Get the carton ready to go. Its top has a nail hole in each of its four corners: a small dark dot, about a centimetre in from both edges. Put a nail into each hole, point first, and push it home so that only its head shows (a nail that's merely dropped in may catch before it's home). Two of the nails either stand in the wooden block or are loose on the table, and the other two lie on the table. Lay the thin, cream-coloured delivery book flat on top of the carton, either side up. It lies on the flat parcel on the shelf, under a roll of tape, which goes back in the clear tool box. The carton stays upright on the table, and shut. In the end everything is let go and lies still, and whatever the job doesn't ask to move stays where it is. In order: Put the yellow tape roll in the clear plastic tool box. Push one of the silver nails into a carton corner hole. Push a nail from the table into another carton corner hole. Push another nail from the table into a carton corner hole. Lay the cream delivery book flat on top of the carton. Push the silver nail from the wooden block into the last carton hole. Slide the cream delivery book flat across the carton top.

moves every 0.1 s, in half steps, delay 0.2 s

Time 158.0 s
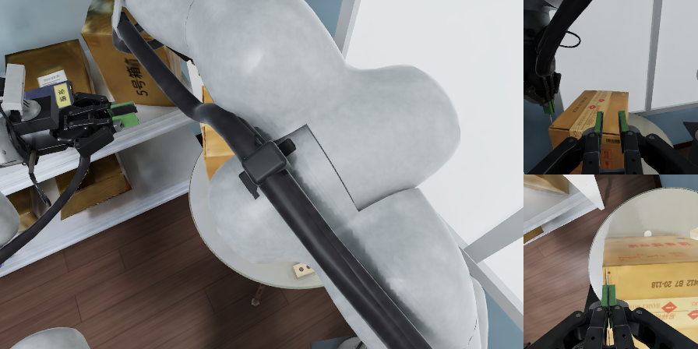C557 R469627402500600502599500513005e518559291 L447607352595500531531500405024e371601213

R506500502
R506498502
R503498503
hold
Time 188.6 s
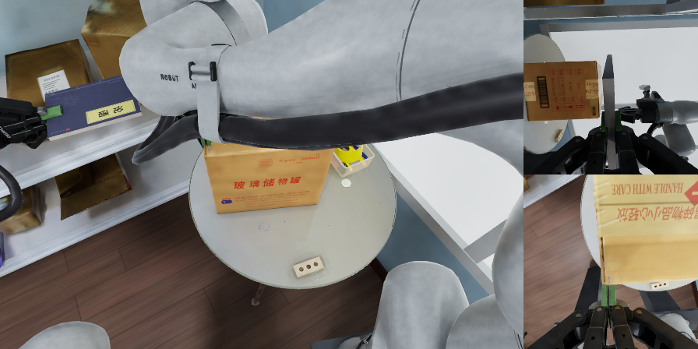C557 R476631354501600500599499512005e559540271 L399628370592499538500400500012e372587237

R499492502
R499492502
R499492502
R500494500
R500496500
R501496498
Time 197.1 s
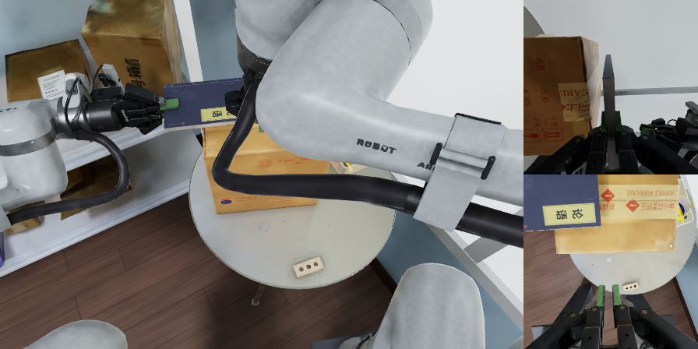C557 R506606344497597525599500514014e602550253 L460630378599501517501400500012e376585257

R510492498 L527522499
R504498498 L520524498
L515526497
R497504500 L513528497
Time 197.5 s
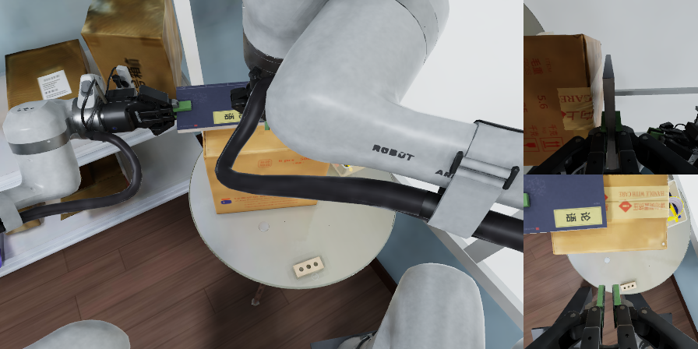C557 R508604343497596526599500512014e604551252 L465632378599501516501400500012e376586259

R496504502 L513526497
R496502502 L511522496
R497500503 L507522495
R497500503 L504522495
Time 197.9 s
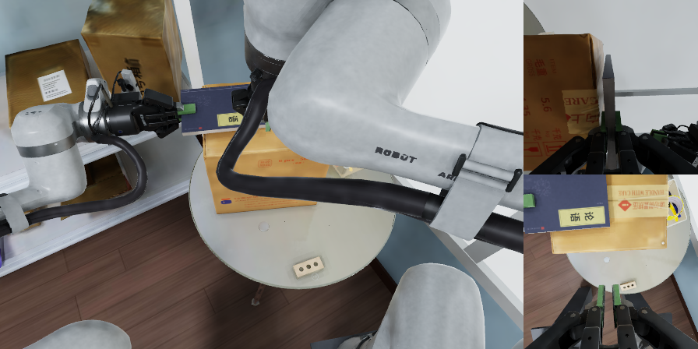C557 R508604343497597526599499512014e604552252 L467634379599500516500400500012e376588260

R497500503 L502522494
R497500503 L502520494
R497500503 L502516494500500500518
R497500503 L502514494500500500518
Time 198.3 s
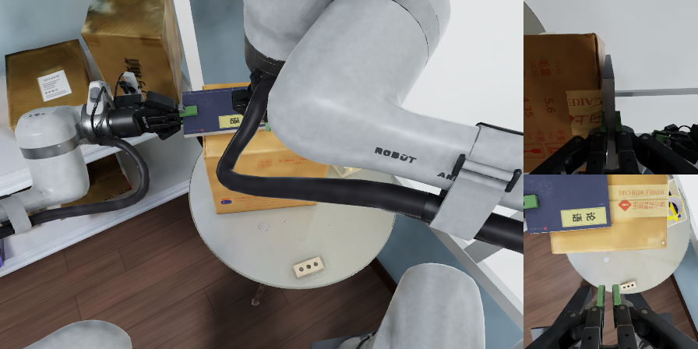C557 R508605343497597526599499512014e604552252 L467636379599500517500400500012e376589261

R497498503 L502514494500500500518
R497498503 L502514494500500500510
R497496503 L501514496
R497496503 L501514496
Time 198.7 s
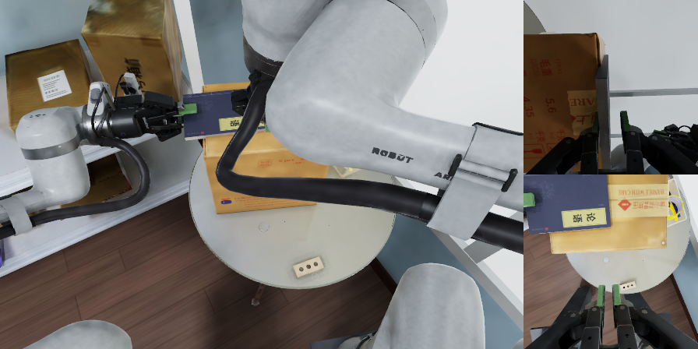C557 R508605343498597526599499512014e604551252 L467636379599500517500400500030e376589261

R497496503 L501512496
R497498503 L501506496
hold
hold
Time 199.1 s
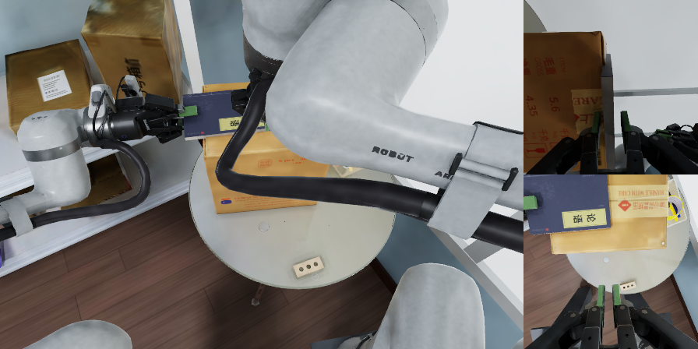C557 R508604343498597526599499512014e603551252 L467638378599500516500400500030e376589261

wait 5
L468500498
L439500492
L429500492
L432498489497504516500
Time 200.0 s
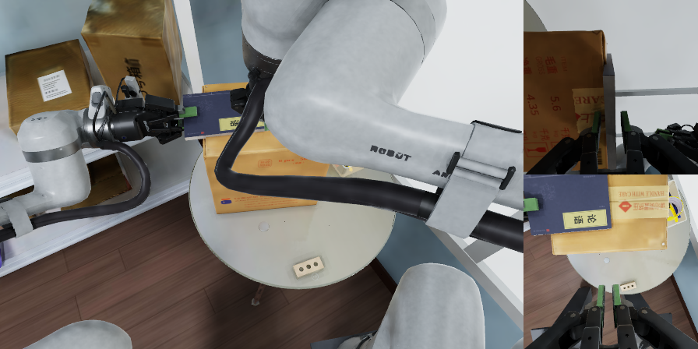C557 R508604344498597526599499512014e603551252 L465638378598500518500400500030e375589260

L446498487496510533500
L457498486492514548500
L466496485487514557500
L482494488486512548500
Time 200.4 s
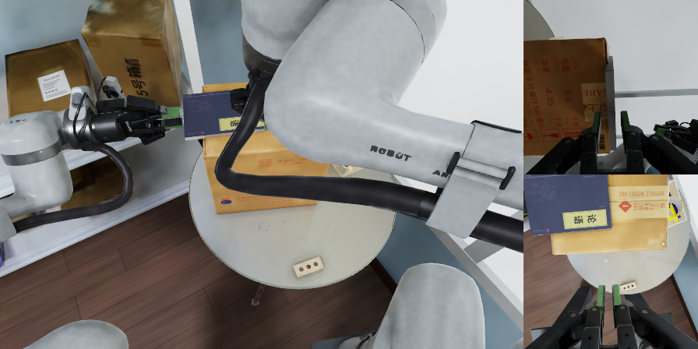C557 R508604344498597526599499512014e603551252 L456638378598506518507400499030e376585257

L494498488488510537500
L507502488491508524470
L513506490491508514470
L519504490492506506473
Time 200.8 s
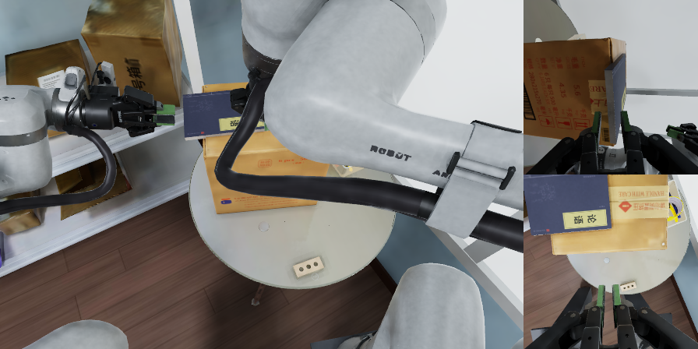C557 R508604344498597526599499512014e603551252 L454637378596525515525403501027e382576257

L522504492493506505484
L521504494493504505493
L523502498493502505500
L531502500493502505500
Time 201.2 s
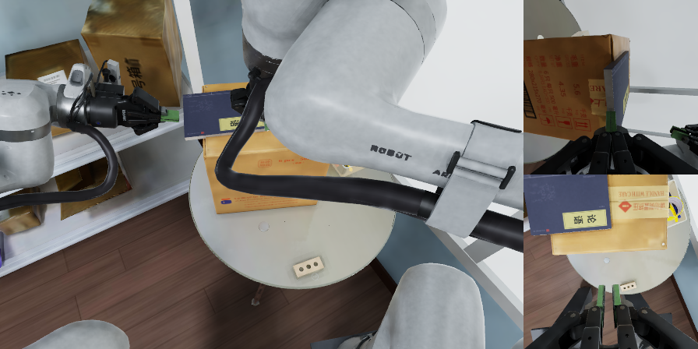C557 R508604344498597526599499512014e603551252 L457637377596526513526403501000e384574258

L542502503493500505500
L552500506495500503500
L559500507495500503500
L547500505495500503500
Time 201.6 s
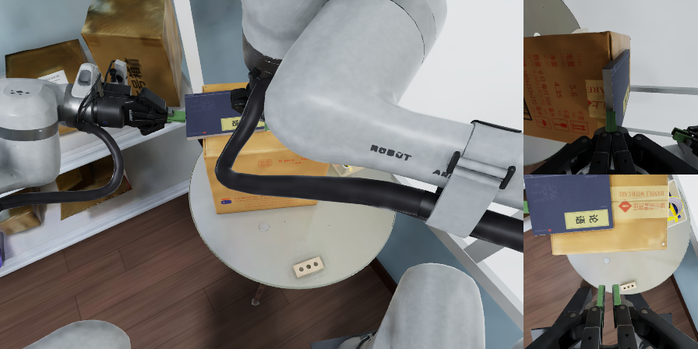C557 R508604344498597526599499512014e603551252 L462637377596527512527404501000e384573260

L546500504495500503500
L540500504495498503500
L539500503493498502500
L530500501493498502500
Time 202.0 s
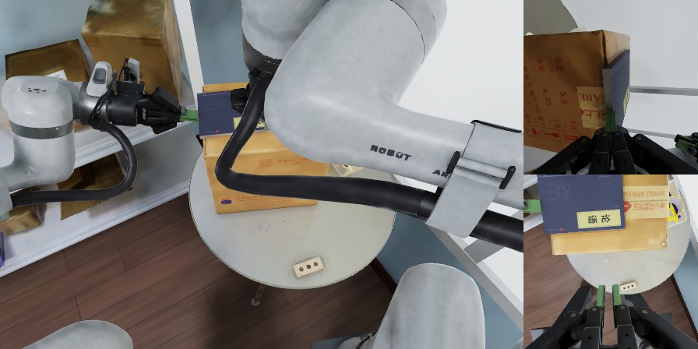C557 R508604344498597526599499512014e603551252 L468637378596527512527404501000e385573262

L527500501493500502500
L524500502
L526500503
L529500503
